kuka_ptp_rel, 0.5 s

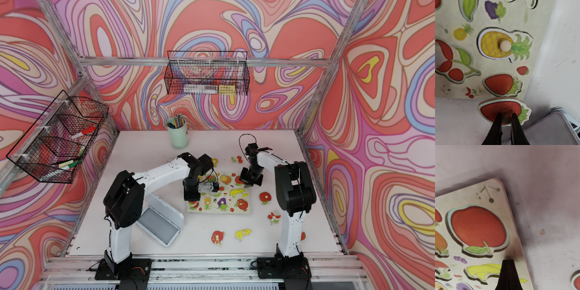R joints 13 115 78 -53 -11 31, 349 -197 23, -4 19 -98, -34 -93 -17, 0. L joints -43 115 91 -71 1 41, 259 59 71, -9 5 -100, -99 -9 8, 12. Camera -127 -48 895, 65 -1 -76, -1 -100 0

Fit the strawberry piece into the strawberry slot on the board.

L: PTP_REL {A1 0.22, A2 1.03, A3 -3.39, A4 3.09, A5 0.24, A6 0.20}
L: GRIP(0.0)
